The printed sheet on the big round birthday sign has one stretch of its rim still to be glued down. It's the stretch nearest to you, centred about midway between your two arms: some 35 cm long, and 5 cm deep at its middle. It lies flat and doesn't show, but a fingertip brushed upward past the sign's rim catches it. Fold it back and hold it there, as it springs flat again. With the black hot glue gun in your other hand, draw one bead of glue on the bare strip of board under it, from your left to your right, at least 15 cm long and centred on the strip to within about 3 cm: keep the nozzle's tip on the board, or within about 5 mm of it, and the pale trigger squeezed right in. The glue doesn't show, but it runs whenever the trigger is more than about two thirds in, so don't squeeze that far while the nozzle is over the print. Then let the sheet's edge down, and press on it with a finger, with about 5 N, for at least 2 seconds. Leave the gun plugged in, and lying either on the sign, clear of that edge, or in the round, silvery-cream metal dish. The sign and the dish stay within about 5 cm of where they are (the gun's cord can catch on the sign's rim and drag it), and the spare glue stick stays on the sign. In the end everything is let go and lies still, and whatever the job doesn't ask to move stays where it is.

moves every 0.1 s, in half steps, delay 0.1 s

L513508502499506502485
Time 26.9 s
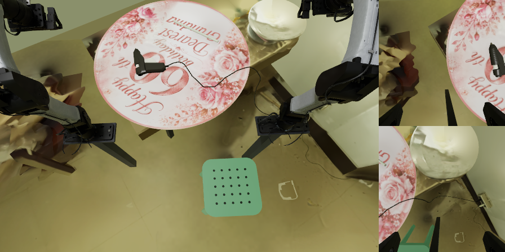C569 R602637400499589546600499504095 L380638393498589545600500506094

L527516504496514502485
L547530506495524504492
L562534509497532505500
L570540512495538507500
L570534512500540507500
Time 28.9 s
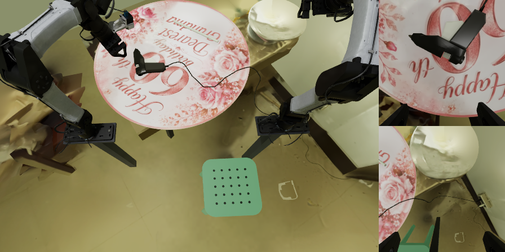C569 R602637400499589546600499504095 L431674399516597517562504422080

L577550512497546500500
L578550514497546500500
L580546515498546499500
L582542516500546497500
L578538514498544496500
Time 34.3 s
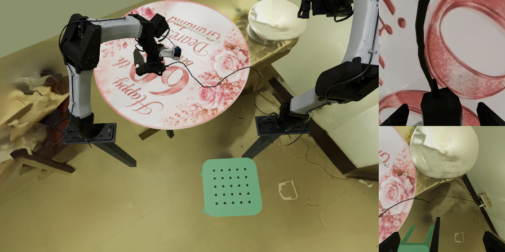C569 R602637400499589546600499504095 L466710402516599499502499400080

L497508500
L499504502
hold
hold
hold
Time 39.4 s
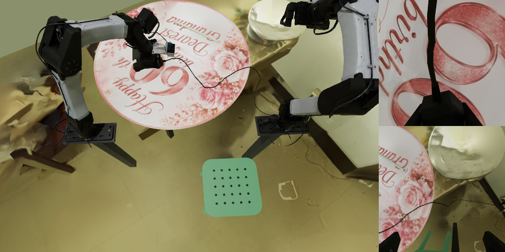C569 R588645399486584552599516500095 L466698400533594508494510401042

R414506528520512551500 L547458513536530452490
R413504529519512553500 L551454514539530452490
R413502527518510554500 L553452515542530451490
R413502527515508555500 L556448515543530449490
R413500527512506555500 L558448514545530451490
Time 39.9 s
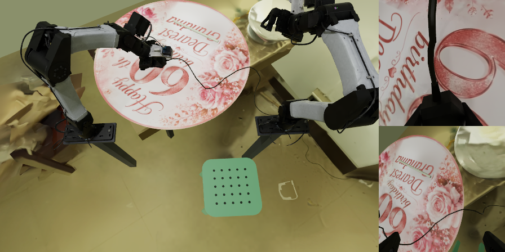C569 R572652401468575558591542497095 L471695398555582515484528405042

R412498528512504555500 L560446515547532450490
R411498526510502556500 L560444515550532450490
R409494524509500557500 L561440514552532451490
R409490524506498558500 L562438512555532450490
R409490524504496557500 L564436510556534451490
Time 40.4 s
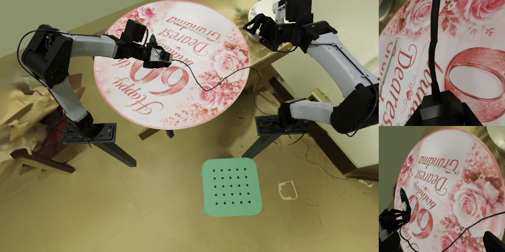C569 R556659403448563558575566495095 L477693398573565520480549415042

R409496524501492554500 L563440508558534453490
R409498522498490555500 L560450505558534453490
R410496520498488555500 L559462500557534457490
R409494519496486554500 L558466494557534457490
R410490517495484553500 L557460491559534458490
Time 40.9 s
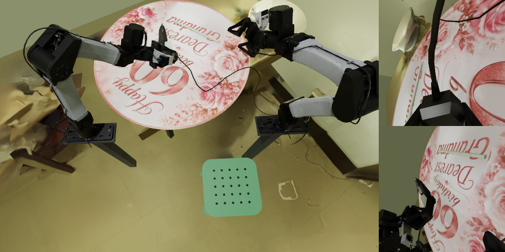C569 R540667405430550551554584491095 L485689400587543522481572433042

R410490517495482553500 L556454490562534458490
R412490514493480551500 L552452488564532457490
R411492511490478549500 L549452486564532457490
R413492509488476548500 L548452485566530458490
R419488507491476545500 L544448487565528460490
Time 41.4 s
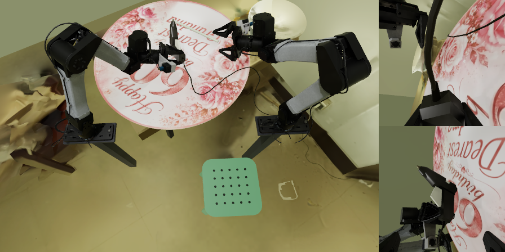C569 R524674408415537538532593482095 L493689400596523516486588455042

R438476505496480537500 L537442489557522464490
R445464508500482534500 L529442491551518470490
R449456510503482531500 L521448488543516474490
R451466510500484527500 L518460488538514478490
R461478504499484522500 L515470489531512480490
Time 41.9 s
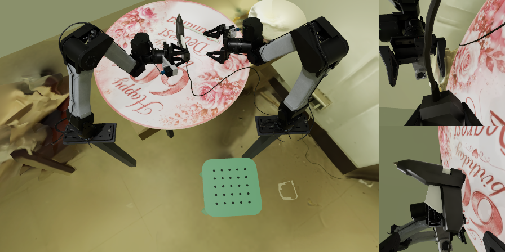C569 R513678409407525526518595475095 L498686399599509510494596474042

R470478501502488518500 L512476489527510482490
R473478503503488517500 L510478490525508486490
R473478503504490515500 L507476490522506486490
R475482504502490514500 L507476490521506488490
R474486502501490513500 L507478490519506487490
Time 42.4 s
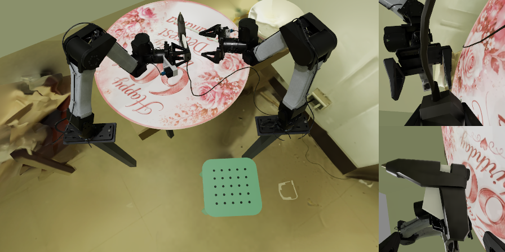C569 R509679409404519520513595471095 L499685399600506508496598479042

R476486503502490511500 L506480492518506488490
R482484502503492510500 L503482495514504490490
R487482501506494509500 L501482498510502492490
R490482500507494507500 L500482500509500494490
R490484500505496506500 L499488502505498496490
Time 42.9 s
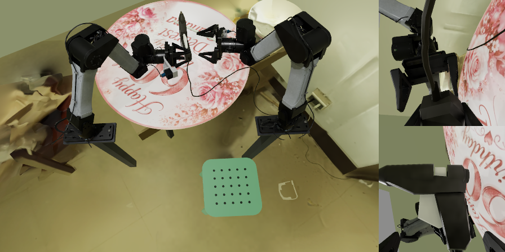C569 R507679409403516517511595469095 L500684398600501505500599486042

R492486501507496505500 L499496502
R492486501507496505500
R493488503507496505500
R496492499
R498496499
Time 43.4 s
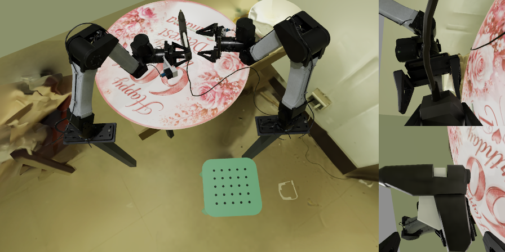C569 R506677409402514516509596472095 L500682398600499505501599488042

hold
hold
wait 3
R485504507
R472506512498504499500
R457510516
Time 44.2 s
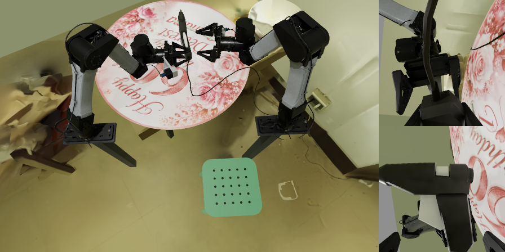C569 R505677409402513515509596473095 L500682398600499505501599488042

R454514517498506499500
R470514518497508498500
R479512519497510498500
R482508519498510499500
R486508517498508499500
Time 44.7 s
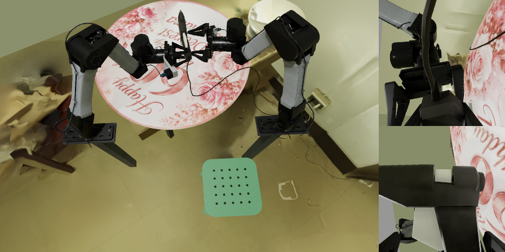C569 R497678411402513514509596473095 L500683398600500505501599487042

R484510513497508498500
R485510514497506498500
R484508513498506499500
R484510513497506498500
R485510511497506498500
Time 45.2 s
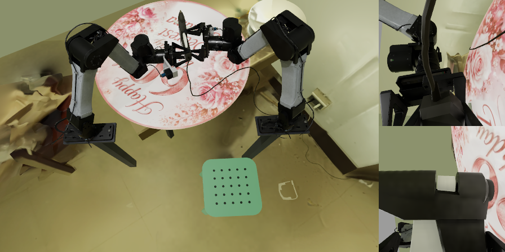C569 R493678412402512515508596473095 L500683398600500505501599487042

R484508513497506498500
R488510511497506498500
R493510510497506498500
R499510509497506498500
R500510510497506498500
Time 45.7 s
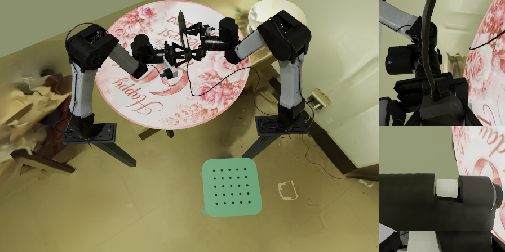C569 R490679412402512515508596473095 L500683398600500505501599487042

R501508508497506498500
R501508508497506498500
R501506506
R499506504
R499506502
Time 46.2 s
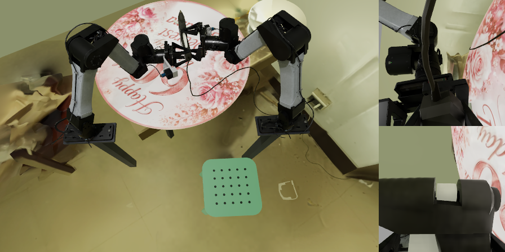C569 R491679413402513517507596473095 L500683398600500505501599487042

R500506500
R501504498
hold
hold
hold
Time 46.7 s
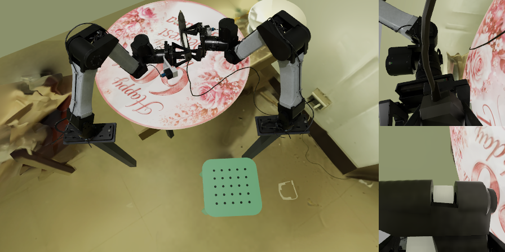C569 R490680414403513518508596472095 L500683398600500505501599487042

hold
R500504500500498500495
R502506501500498500495
R502506501500498500493
R500504503502498501493
R500500503502500501493
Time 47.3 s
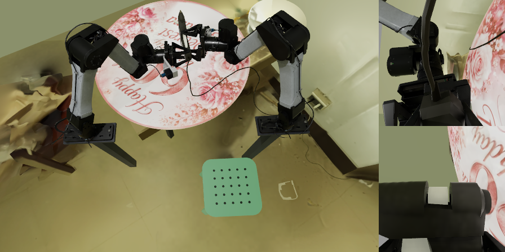C569 R490681413403514518509595471087 L500683398600500505501599487042

R500498503502500501493
R499494502503500502493
R502494501503500502493
R500494500503498502493 L500496500
R500492500503500502493 L500496500
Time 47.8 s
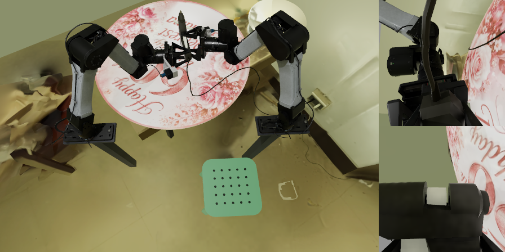C569 R490682414403515518509595471076 L500683398600500506501599486042

R500492500502500501493
R500494500500500503495
R502494501499500502495
R500494500499500502506
R498494499
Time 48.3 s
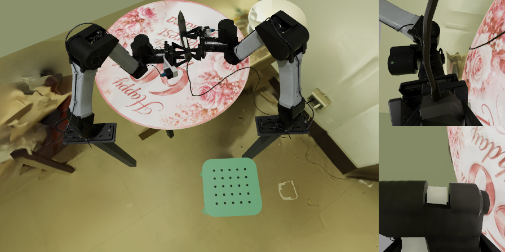C569 R490682413403514518509596473075 L500683398600500506501599486042

R498494499
R500494500
R500494500
R500494500
R500494500
R500494500
R500496500
R500494500
R500496500
R500496500
R500496500
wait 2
L500500500500502500533
L500500500500502500533
L502504501494500501523
R500494500511498498500 L501514506485498504500
R500494500513498499500 L501520506481498506500
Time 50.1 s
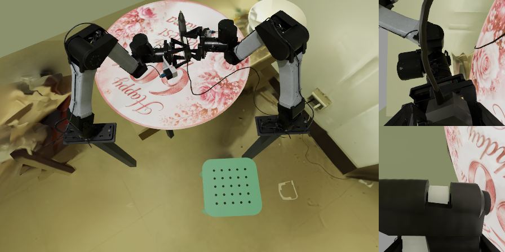C569 R490682413403515518508594466074 L500680397600497504503600496073

R500494500513498499500 L501520506481498506500
R498492499513498499500 L489518505482498505500
R498492499510498500500 L478514504488498504500
R498492499507498500500 L469512503490498503500
R499492502 L462512498493500503500
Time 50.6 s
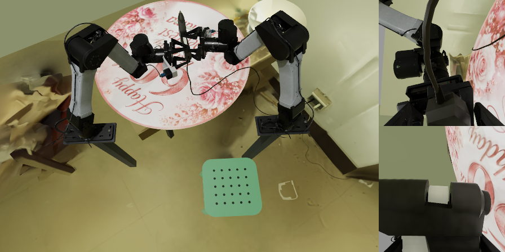C569 R490682413403515518509595470074 L499682397600499504502599490073

R499494502 L461506500
R497494500 L466500500
R497494500 L475496497
R499494502 L478496497
R499494502 L476496496
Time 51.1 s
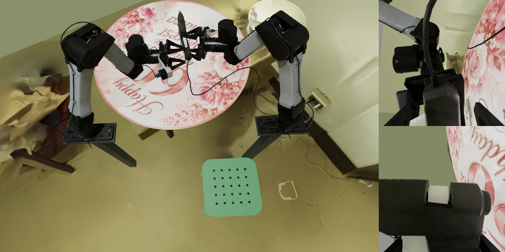C569 R490682413403515517510595472074 L495683397600500505500599487073

R500496500 L472498498
L472500498
L478498499
L484498498
L490498498
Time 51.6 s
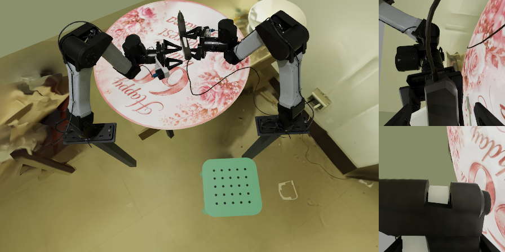C569 R490682413403515517509595472074 L492683397600500504501599487073

L490500498
L490500498
L491500499
L494498501
hold
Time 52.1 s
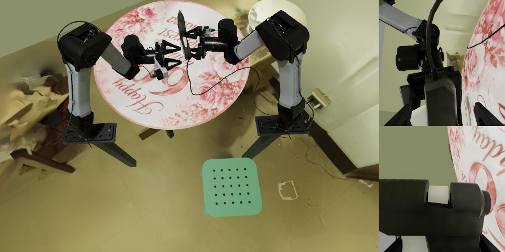C569 R490681413403514517509596472074 L491683397600500504501599487073

hold
hold
hold
R510502497500504497500 L495500494493498503460
R519502494499504492500 L488498489484496506460
R535504488499508484500 L479494481471496509460
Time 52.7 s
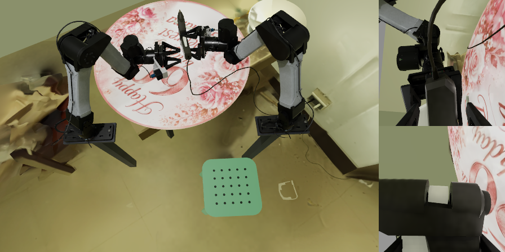C569 R490680413402514517509596472074 L490682396600500504501599486045

R548514485497512476500 L476494478459494513465
R561526482499514467500 L473500476451490517474
R566538483499516460500 L474508472445490520500
R569548478498516454500 L476516468442488523500
R570554473497514452500 L479522468441486525500
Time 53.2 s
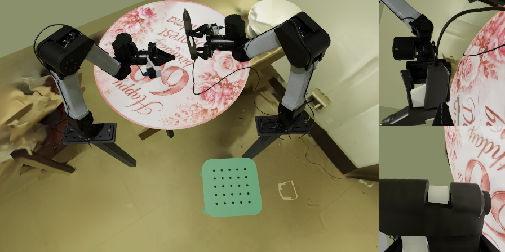C569 R498675409405524521518595473074 L485676389600506505496594466000

R571560469497512449500 L482528463440484529500
R570564466498510447500 L483532459439484531500
R569566465499510446500 L488536450440484533500
R566568461499508446500 L488540448440484533500
R566568458498506444500 L489546446442482537500
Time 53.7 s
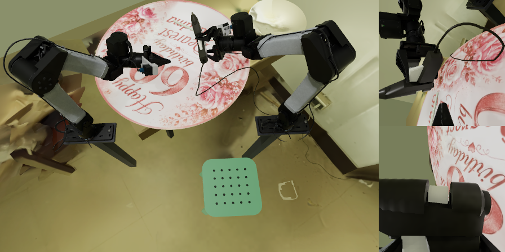C569 R509676404415543529537589475074 L481673382598520510490580440000

R565566456498504444500 L488548445442480540500
R564564454499500443500 L489550443444478541500
R564562454500500444500 L489548443447476544500
R564558457500498444500 L491546443452472544500
R562552461502498445500 L492540445455470544500
